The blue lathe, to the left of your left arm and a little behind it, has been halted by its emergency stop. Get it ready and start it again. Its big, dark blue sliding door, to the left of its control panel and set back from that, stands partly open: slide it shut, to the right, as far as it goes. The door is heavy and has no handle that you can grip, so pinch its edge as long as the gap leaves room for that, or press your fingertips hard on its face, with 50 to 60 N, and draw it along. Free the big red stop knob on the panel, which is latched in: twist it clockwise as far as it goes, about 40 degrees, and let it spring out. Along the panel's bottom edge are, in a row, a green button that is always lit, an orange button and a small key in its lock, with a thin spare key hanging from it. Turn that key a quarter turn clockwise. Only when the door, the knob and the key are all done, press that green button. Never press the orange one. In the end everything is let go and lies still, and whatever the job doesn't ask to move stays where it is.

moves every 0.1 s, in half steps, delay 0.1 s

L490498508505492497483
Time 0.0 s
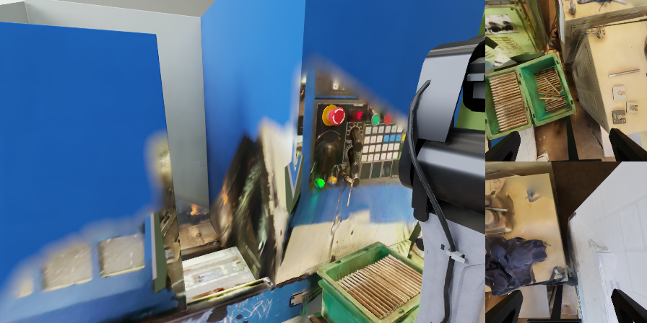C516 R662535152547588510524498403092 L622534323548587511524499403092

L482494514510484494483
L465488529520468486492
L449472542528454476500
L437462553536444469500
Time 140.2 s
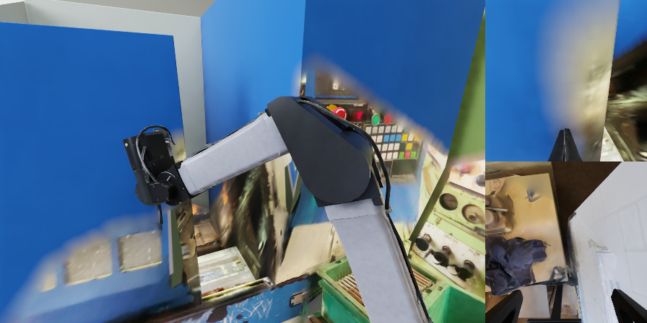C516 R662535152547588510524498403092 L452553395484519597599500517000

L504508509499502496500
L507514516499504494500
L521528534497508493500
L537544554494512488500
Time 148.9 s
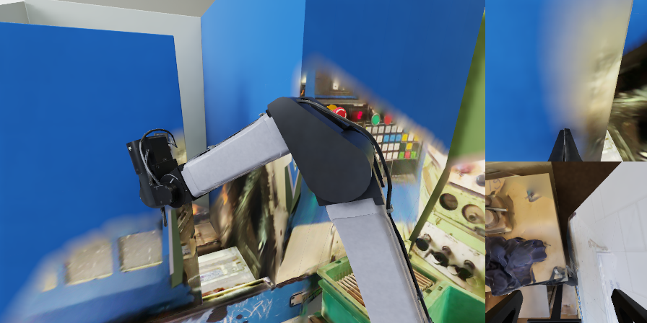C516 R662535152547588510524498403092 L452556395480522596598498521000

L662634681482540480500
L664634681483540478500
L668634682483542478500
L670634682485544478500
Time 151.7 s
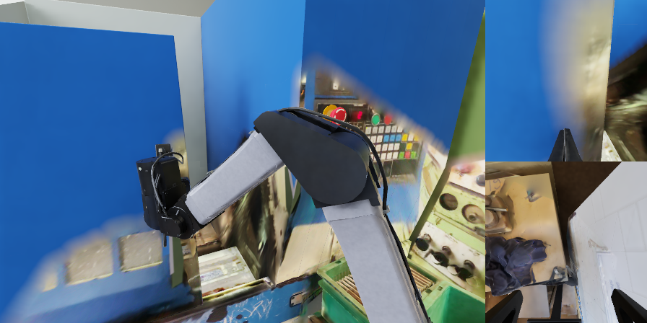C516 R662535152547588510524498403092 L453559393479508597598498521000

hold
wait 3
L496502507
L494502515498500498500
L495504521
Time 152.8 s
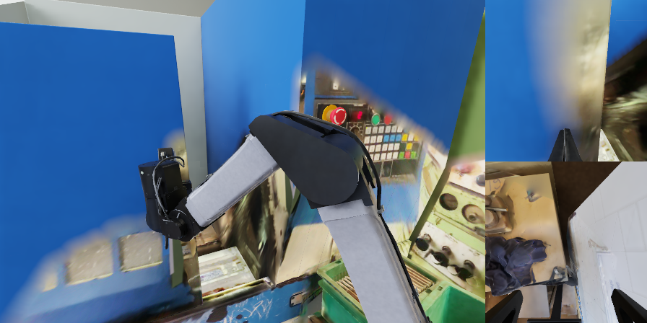C516 R662535152547588510524498403092 L455561395481509598598497519000

L585514632498522500500
L597516643498524500500
L610520654496528499500
L612520655496528499500
L616520656497528497500
L618520656497528497500
L622520657497528497500
L624520660497528497500
L627520660497530497500
L629520661497530497500
L633518662497532497500
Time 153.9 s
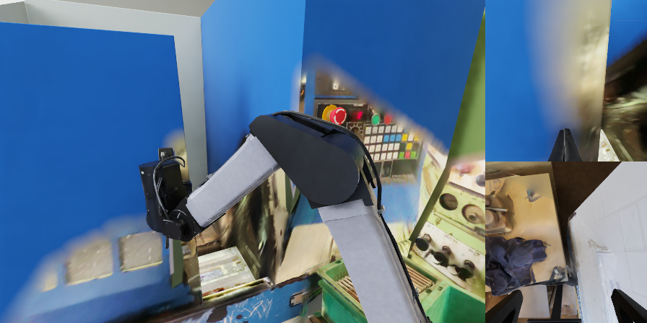C516 R662535152547588510524498403092 L455561395481509598598497519000

L635518662497532497500
L637520663497532497500
L639518663497534495500
L641518664497536495500
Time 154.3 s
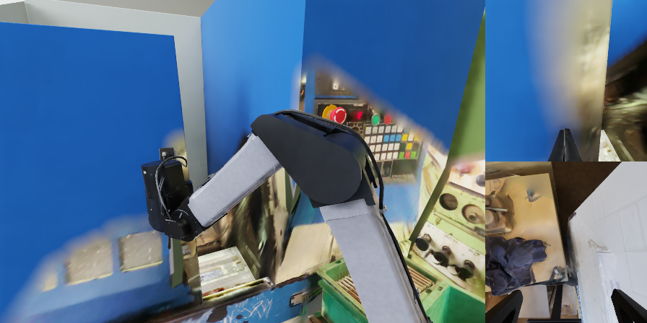C516 R662535152547588510524498403092 L455561395479509597598498521000

L645518664497538495500
L649518665497538495500
L651518666497540495500
L653518666497540495500
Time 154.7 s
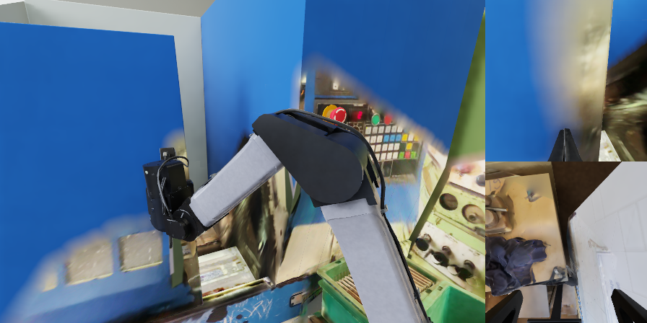C516 R662535152547588510524498403092 L455561395478509597597498523000

L655518667497542495500
L657518667497542495500
L500500500500500500500
L500500500500500500500
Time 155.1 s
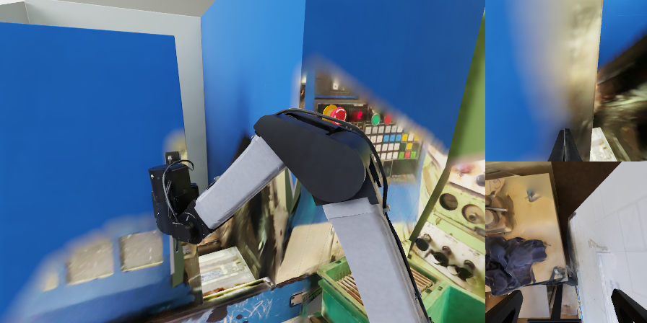C516 R662535152547588510524498403092 L458565395479511597598495521000

L500492516
L496482518503504505500
L493482515
L495478513
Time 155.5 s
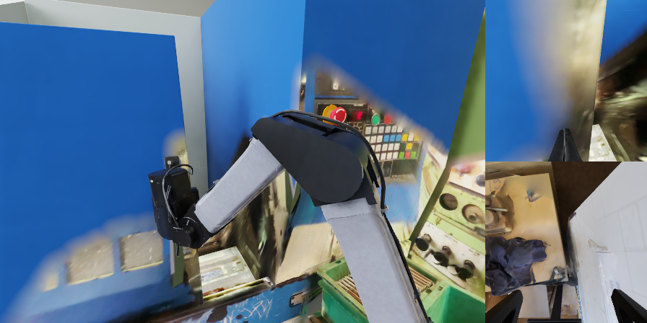C516 R662535152547588510524498403092 L458567394479513597597494522000

L495476511503502505500
L495476511503502505500
L491462504500508508500
L485452494498514510500
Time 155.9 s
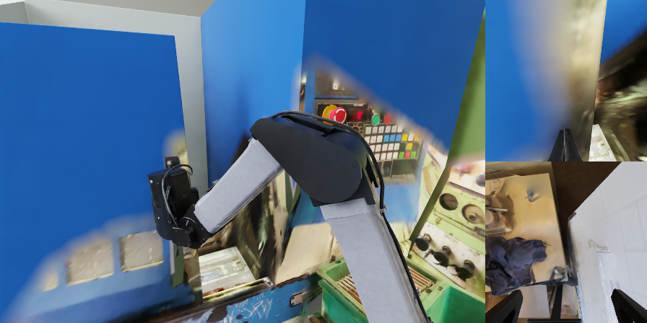C516 R662535152547588510524498403092 L458567395480513597598494521000

L481444483495520511500
L483448476491526510500
L484466480488524506500
L483480484488522499500
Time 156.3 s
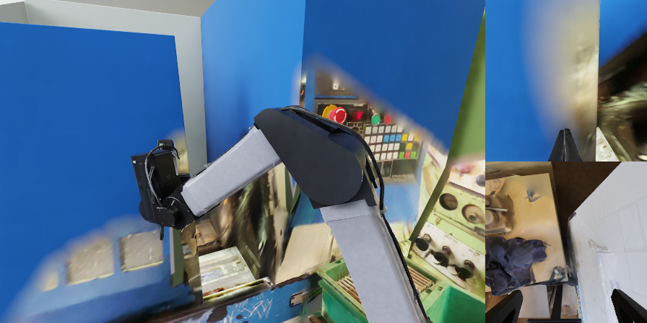C516 R662535152547588510524498403092 L455555395489511599599501511000

L485500494487520495500
L486510499486520491500
L486508499486518489500
L484502496488516491500
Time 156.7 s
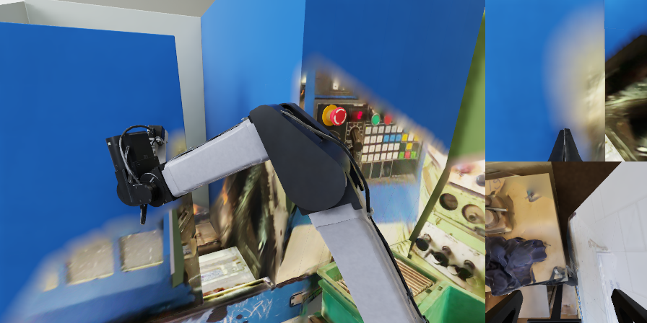C516 R662535152547588510524498403092 L451550396499513599600504501000

L492508492490510491500
L500516492492506492500
L504526493494504492500
L504524493494502492500
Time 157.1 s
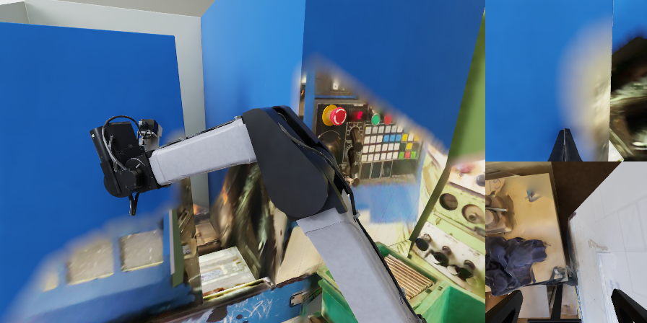C516 R662535152547588510524498403092 L449548396504516599600502496000

L503518495495502495500
L501514494
L501510494
L499506496
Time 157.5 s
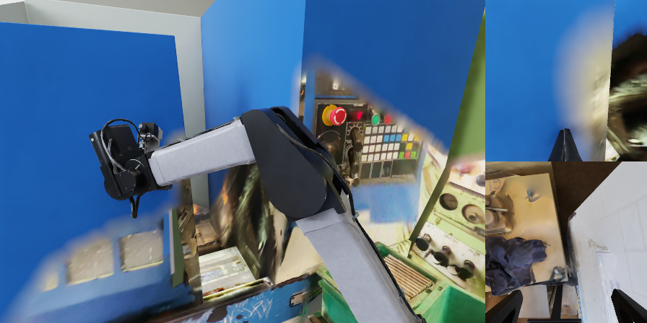C516 R662535152547588510524498403092 L449550395505518598600500495000

L499502496
L497498497
L497498497
L497498497
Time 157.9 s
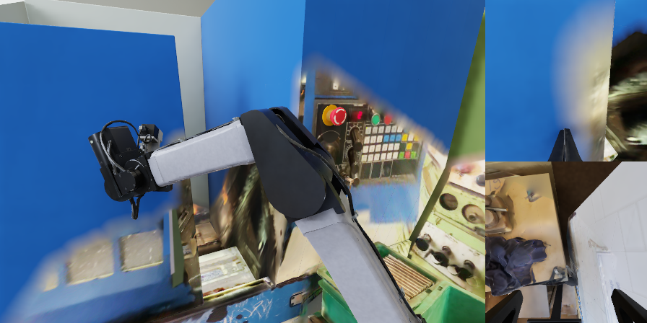C516 R662535152547588510524498403092 L450550395505518598600499495000

hold
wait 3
L499500504498498500500
L499500506497498497500
L507504516497500495500
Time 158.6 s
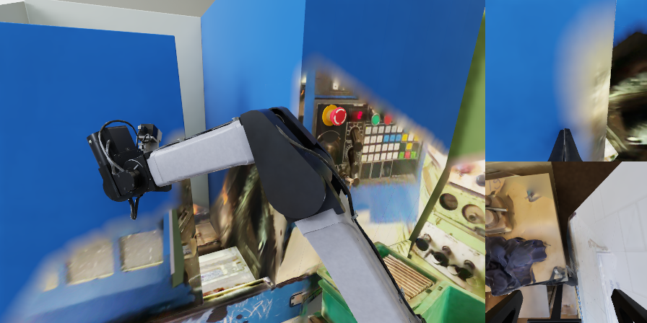C516 R662535152547588510524498403092 L449550395505518598600499495000

L514510528497504495500
L561536573494516492500
L607558617491528488500
L656578653489540485500
